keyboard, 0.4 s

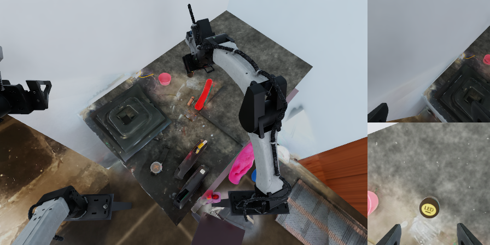R 74 618 548, -20 87 44, 92 1 40, 63. L -365 392 268, -2 54 84, 100 1 2, 94. Camera 704, 5 91 41, 100 -6 0

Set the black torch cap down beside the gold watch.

R> a3 f24 w5
